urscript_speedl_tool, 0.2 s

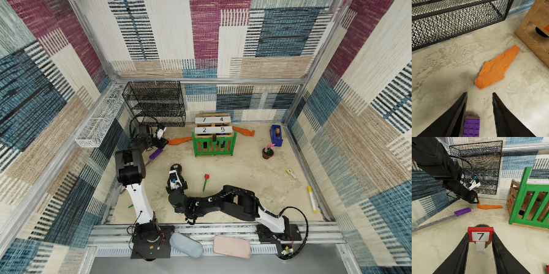R -183 765 379, -28 5 96, 96 2 28, 37. L -301 835 658, 37 71 61, 87 -3 -50, 41. Camera 897, -2 77 64, 100 2 0

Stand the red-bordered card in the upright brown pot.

speedl(in_tool([0.016, 0.003, 0.088, -0.03, 0.04, 0.05]), a=5) # right
rq_move(255) # right
speedl(in_tool([0.000, 0.000, 0.000, 0.00, 0.00, 0.00]), a=5) # left
rq_move(140) # left
